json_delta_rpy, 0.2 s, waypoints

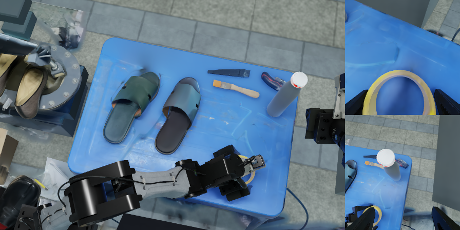R 373 -286 286, 61 12 -78, 20 -98 0, 78. L 259 -163 22, 35 -61 -71, -87 -49 0, 92. Camera 54 -6 1075, 29 6 -95, 21 -98 0

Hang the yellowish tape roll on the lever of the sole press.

{"left": {"position": {"x": -0.1, "y": 3.8, "z": -4.7}, "rotation": {"roll": 1.0, "pitch": 0.5, "yaw": 1.1}}}
